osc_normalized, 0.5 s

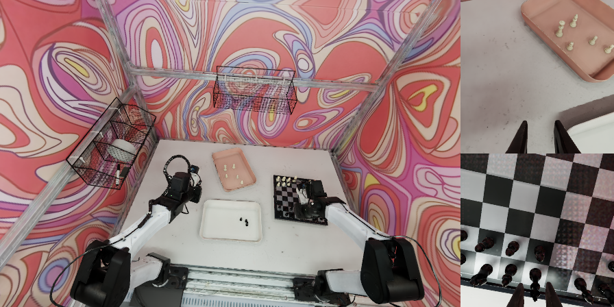R 287 -263 61, 31 4 -95, 14 -99 0, 19. L 336 218 134, 73 -19 -66, -25 -97 0, 22. Camera -93 53 882, 65 3 -76, 7 -100 3

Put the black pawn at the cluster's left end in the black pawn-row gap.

[-0.023, 0.191, 0.259, 0.002, -0.007, 0.135, 0.59, 0.000, 0.000, 0.000, 0.000, 0.000, 0.000, 0.50]
